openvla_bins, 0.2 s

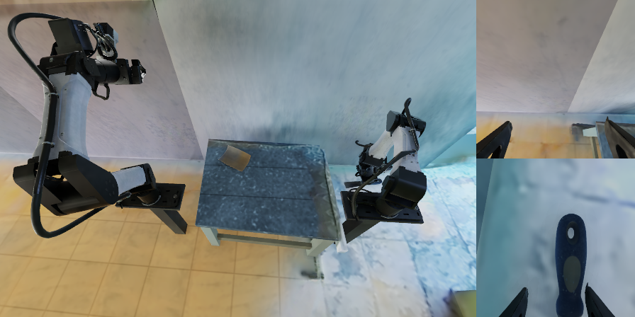R 694 108 1157, 48 47 74, 10 81 -58, 56. L -338 -265 657, 9 -37 92, 100 2 -8, 92. Camera 1077, -5 -57 -82

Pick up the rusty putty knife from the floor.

128 128 128 129 128 128 151 128 128 128 128 128 128 255
